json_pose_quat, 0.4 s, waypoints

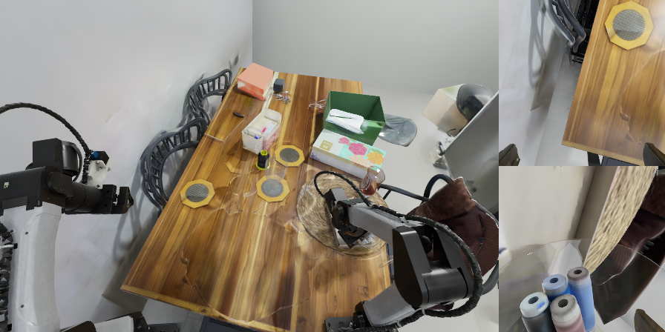R 266 -400 63, 8 -69 -72, 28 -67 68, 80. L 274 353 303, 44 -1 -90, -2 -100 0, 93. Camera -58 12 825, 64 -3 -76, -4 -100 0
{"right": {"position": [0.266, -0.400, 0.063], "rotation": [0.377, 0.914, 0.147, -0.018], "gripper": 0.080}, "left": {"position": [0.274, 0.353, 0.303], "rotation": [0.003, 0.974, -0.007, 0.225], "gripper": 0.093}}

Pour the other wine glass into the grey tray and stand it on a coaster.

{"right": {"position": [0.254, -0.402, 0.073], "rotation": [0.394, 0.890, 0.189, -0.132], "gripper": 0.039}}
